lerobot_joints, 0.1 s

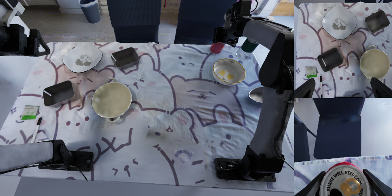R joints 1 136 112 -27 4 3, 612 -332 71, 63 -5 -77, -8 -100 0, 63. L joints 12 77 98 -85 7 10, 274 369 308, 46 -2 -89, -1 -100 2, 92. Camera -32 5 617, 46 5 -89, 5 -100 -3
{"right_j1.pos": 0.9, "right_j2.pos": 135.6, "right_j3.pos": 112.2, "right_j4.pos": -26.6, "right_j5.pos": 3.5, "right_j6.pos": 3.4, "right_grip.pos": 69, "left_j1.pos": 11.5, "left_j2.pos": 76.6, "left_j3.pos": 98.4, "left_j4.pos": -84.6, "left_j5.pos": 6.8, "left_j6.pos": 9.9, "left_grip.pos": 100}

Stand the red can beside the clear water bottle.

{"right_j1.pos": 0.8, "right_j2.pos": 135.6, "right_j3.pos": 112.2, "right_j4.pos": -26.6, "right_j5.pos": 3.3, "right_j6.pos": 3.4, "right_grip.pos": 92, "left_j1.pos": 11.5, "left_j2.pos": 76.6, "left_j3.pos": 98.4, "left_j4.pos": -84.6, "left_j5.pos": 6.8, "left_j6.pos": 9.9, "left_grip.pos": 100}
